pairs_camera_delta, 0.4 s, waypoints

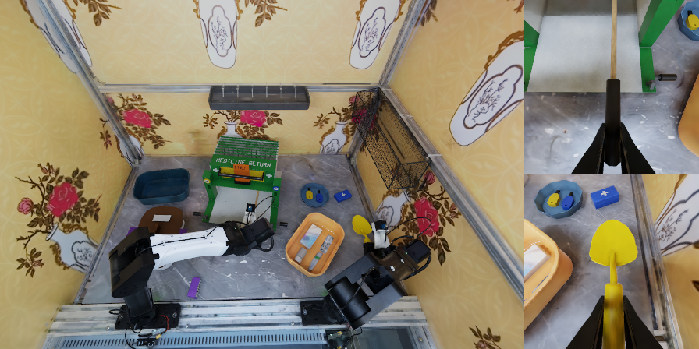R 402 270 854, -2 -3 100, 100 3 2, 23. L -44 222 854, 7 7 99, 99 12 -8, 18. Camera 895, 1 -64 -77

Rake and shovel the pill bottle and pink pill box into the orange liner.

R: rotation rx=+0.0 ry=+0.0 rz=+0.0 grip=-23 | L: position x=+2 y=-21 z=+17 rotation rx=+0.0 ry=-0.1 rz=-0.3 grip=-18
